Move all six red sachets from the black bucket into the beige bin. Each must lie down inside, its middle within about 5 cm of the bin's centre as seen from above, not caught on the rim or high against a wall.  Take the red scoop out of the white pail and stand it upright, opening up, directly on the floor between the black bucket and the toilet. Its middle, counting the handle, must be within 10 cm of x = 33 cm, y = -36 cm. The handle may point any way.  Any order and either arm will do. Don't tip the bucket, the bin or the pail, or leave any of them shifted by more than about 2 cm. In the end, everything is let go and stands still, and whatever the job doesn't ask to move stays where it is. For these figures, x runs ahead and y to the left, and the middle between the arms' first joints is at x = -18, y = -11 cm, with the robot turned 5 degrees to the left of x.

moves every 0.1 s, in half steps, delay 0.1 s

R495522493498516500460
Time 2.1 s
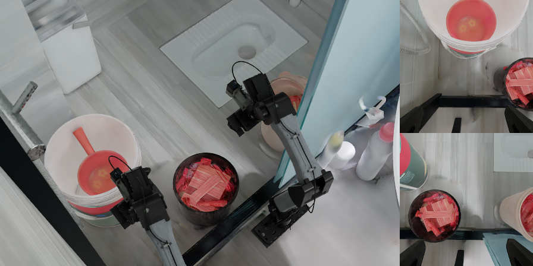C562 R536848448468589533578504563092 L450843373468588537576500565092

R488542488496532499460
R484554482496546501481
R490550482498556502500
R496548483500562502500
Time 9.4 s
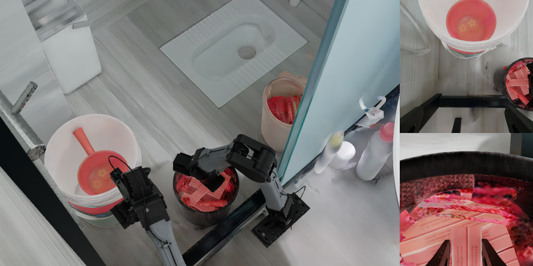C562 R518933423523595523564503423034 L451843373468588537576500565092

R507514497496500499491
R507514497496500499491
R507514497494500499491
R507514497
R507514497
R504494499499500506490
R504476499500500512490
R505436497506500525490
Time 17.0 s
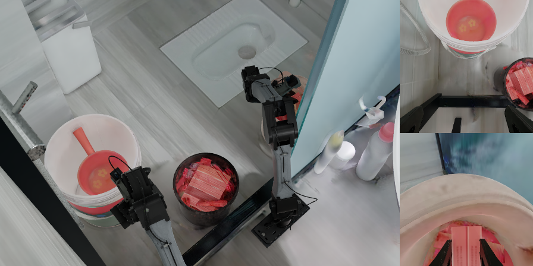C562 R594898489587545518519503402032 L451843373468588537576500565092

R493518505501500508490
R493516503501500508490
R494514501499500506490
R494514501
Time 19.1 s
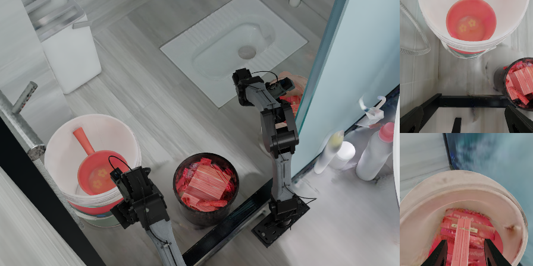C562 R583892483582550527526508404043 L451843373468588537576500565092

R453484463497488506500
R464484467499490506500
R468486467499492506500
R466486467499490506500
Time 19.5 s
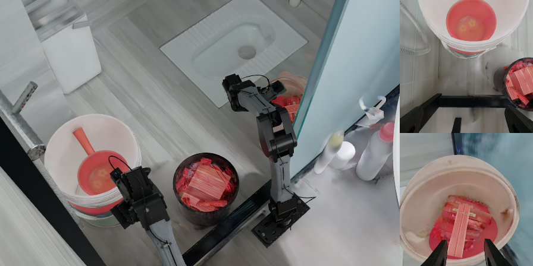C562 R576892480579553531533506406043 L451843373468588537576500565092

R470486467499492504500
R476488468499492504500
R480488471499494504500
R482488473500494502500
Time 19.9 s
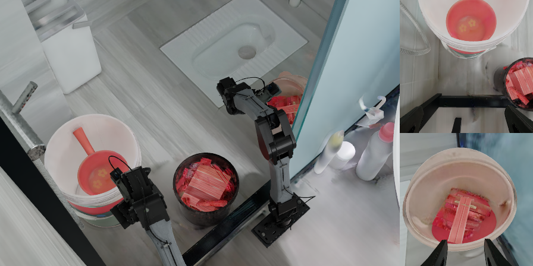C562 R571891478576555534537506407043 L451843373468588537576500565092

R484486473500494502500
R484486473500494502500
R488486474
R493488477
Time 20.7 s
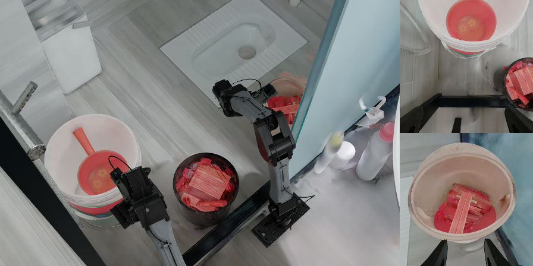C562 R568891476575556536540506408043 L451843373468588536576500565092

R500490486
R501494492
R501500496
hold
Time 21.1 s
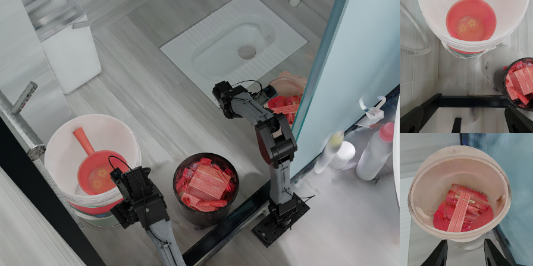C562 R568889474574556537540507409043 L451843373468588536576500565092

hold
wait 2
R490506484490486501463
R482510469480472501463
R473510462474460500485
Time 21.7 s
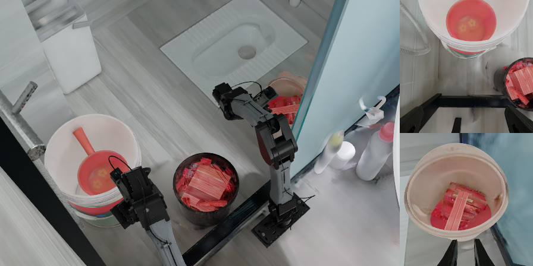C562 R567890472573557537543504410011 L451843373468588536576500565092

R471508461468456499500
R469512461464452497500
R469516461464452497505
R469518461464450497505
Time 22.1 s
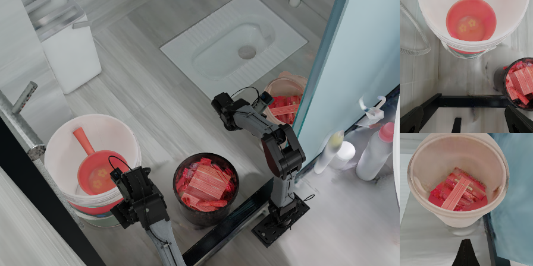C562 R564891465564563544561494421001 L451843373468588536576500565092

R469516461464450497500
R467518461464450497500
R465518463464450497500
R465518463466450497500
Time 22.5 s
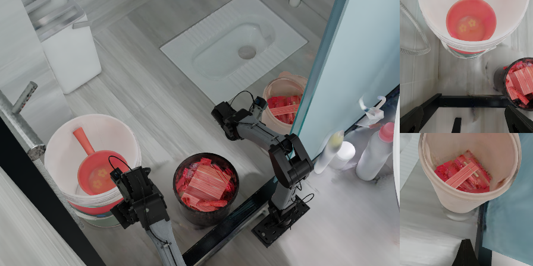C562 R560893459553570547577482439001 L451843373468588536576500565092

R463518460466450497500
R463518460466450499500
R464520458466450499500
R466520457466450499500
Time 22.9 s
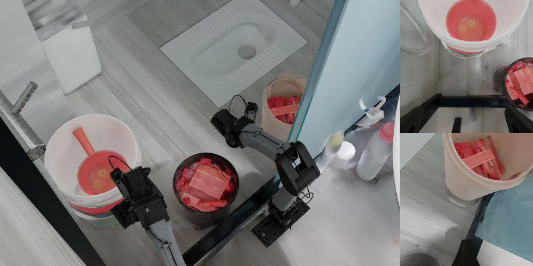C562 R555894453542578547589474462001 L451843373468588536576500565092

R466522455464448497500
R466520455464448497500
R466522453464448497500
R464520452466450499500
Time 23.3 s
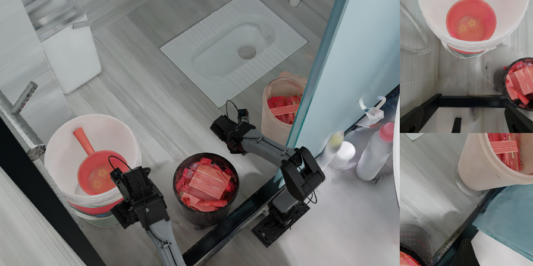C562 R551896447532585542595470489001 L451843373468588536576500565092

R464520452466450499500
R465520450465450501500
R465520450464448501500
R465520450464448501500
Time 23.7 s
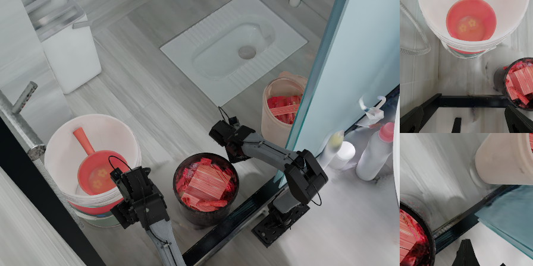C562 R546899440523591534594470516001 L451843373468588536576500565092

R463520450465448501500
R463518448465448501500
R463518448465448501500
R465518450465448503500
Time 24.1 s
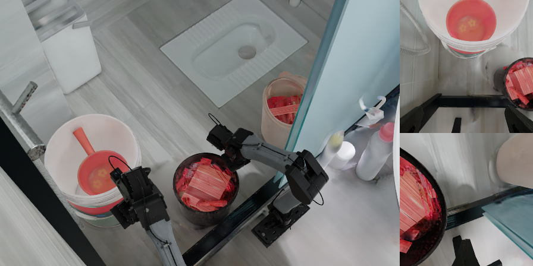C562 R541901433516596524587474543001 L451843373468588536576500565092

R464518454465448503500
R470516459464448501500
R471516465464448501500
R469512473463448503500
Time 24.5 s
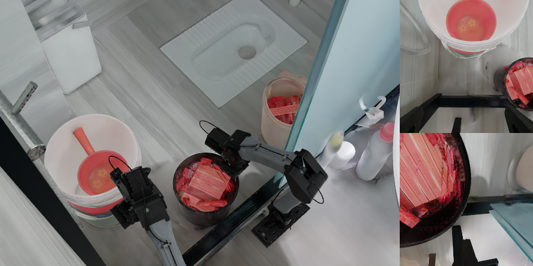C562 R538904427513599511574483565001 L451843373468588536576500565092

R465506479465446507500
R454514467469454506500
R446524454473462504500
R449546450478476499500
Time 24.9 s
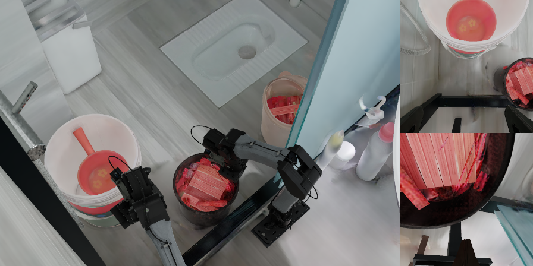C562 R535907422514599498557493582001 L451843373468588536576500565092

R456562457482488495500
R465576461485498490500
R483562467487502490500
R487560476489504492500
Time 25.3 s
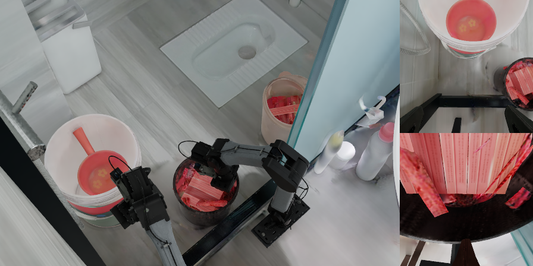C562 R529916415519598493548497587001 L451843373468588536576500565092

R488558484492504497500
R492550485490504497500
R498546486490504497500
R495544491494502499500
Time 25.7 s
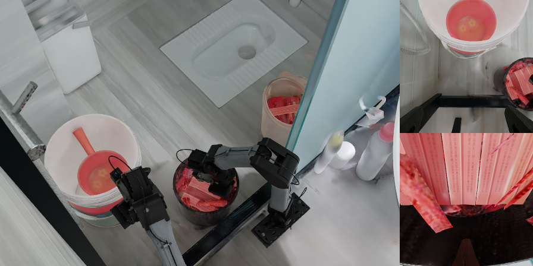C562 R528924414521597491549497587001 L451843373468588536576500565092

R497546492494502499500
R499534490492502497500
R499528492492502497500
R497528493494500499500
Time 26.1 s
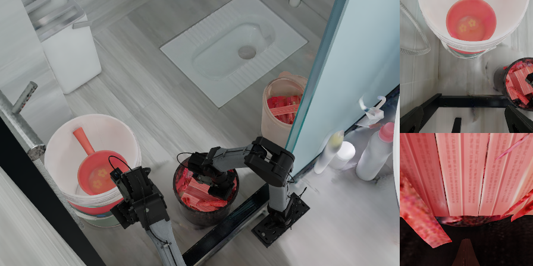C562 R528929413522597491550497587001 L451843373468588536576500565092

R497530493
R499530492494500499500
R499530494494500499500
R499530494494500499500
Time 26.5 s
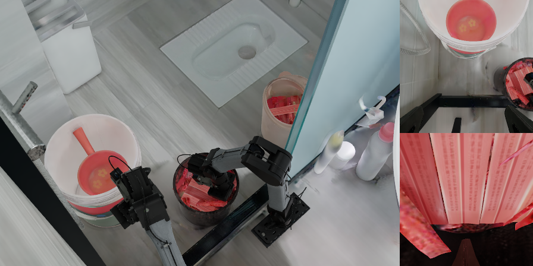C562 R528931413521597491550497587001 L451843373468588536576500565092

R499524492494500499500
R499518492494500499500
R497514493494500499500
R497514493494500499500
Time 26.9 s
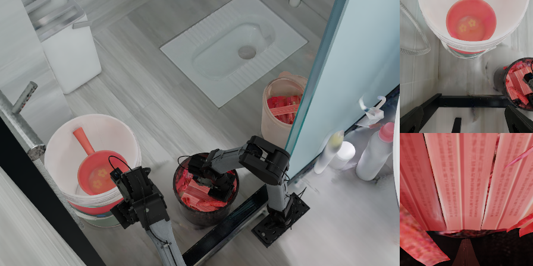C562 R528933413521597491550497587001 L451843373468588536576500565092

R497514493494500499500
R495510495
R494504497
R495504495
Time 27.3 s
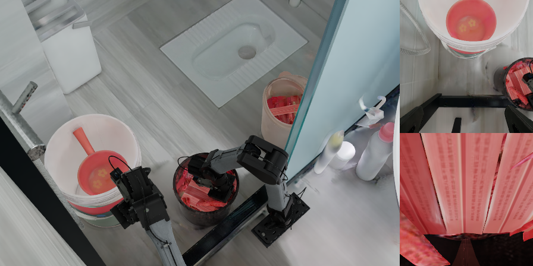C562 R528934413522597490550497587001 L451843373468588536576500565092

R494504497
R494504497
R494504497
R494504497
R494504497
R494504497
R494504497
R494504497
R484502502
R473498508
R462498515
R450498521
R446498525499500506500
R446498527501500506500
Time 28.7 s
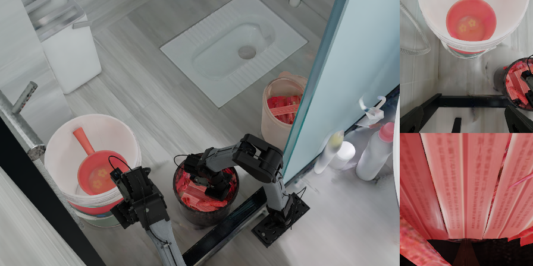C562 R525934414524596488550498587001 L451843373468588536576500565092

R448498527
R450498527
R456484522503500510500
R465470519506500515500
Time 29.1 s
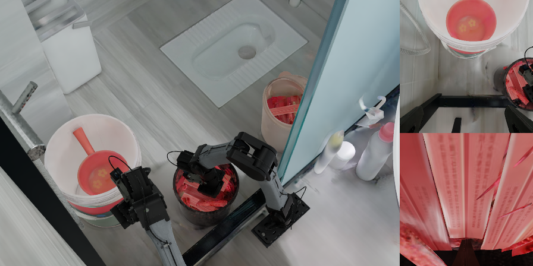C562 R519934417523597488550498587001 L451843373468588536576500565092

R467454517509500520500
R463438521512500526500
R467438517514500530500
R478448513514500530500
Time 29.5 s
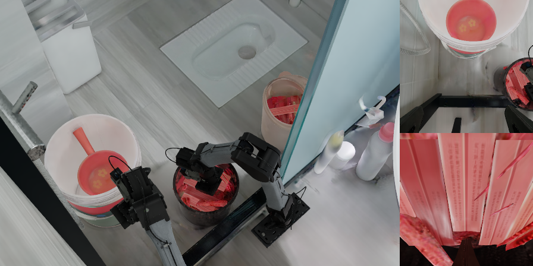C562 R516930419516598492550499586001 L451843373468588536576500565092

R491460507514500530500
R500466502512500526500
R500474502508500517500
R497482504505500511500
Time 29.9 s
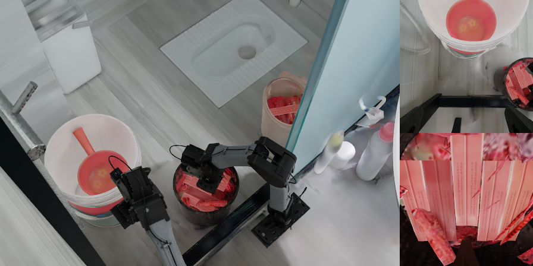C562 R513924420501600499550500586001 L451843373468588536576500565092

R497490504503500507500
R497490504
R495488503
R495488505501500506500
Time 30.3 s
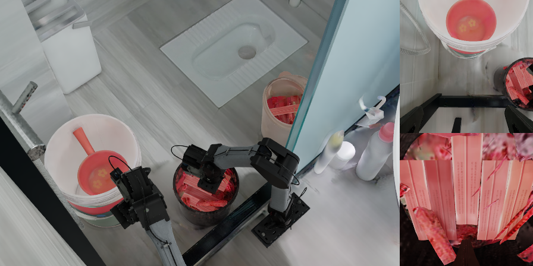C562 R514924420499600500550500586001 L451843373468588536576500565092

R497490504
R500496502
R500498502
hold
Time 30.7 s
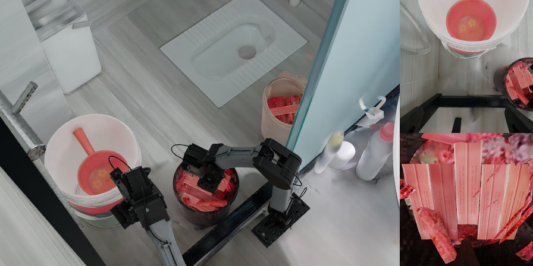C562 R513923420497600501550501586001 L451843373468588536576500565092

hold
R480508513506500511540
R458514524513500522540
R451518529514500526529
